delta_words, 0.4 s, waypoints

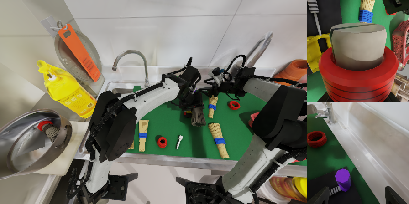R 286 451 417, -70 44 56, 60 -7 80, 74. L 211 446 259, 68 73 -7, 72 -68 -17, 53. Camera 556, -3 83 56, 100 3 0

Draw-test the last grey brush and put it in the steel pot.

R left 26 down 15 near 6 tipnear 2 ccw 3 tipleft 4 open 1 L right 3 down 20 near 7 tipnear 5 cw 1 close 42
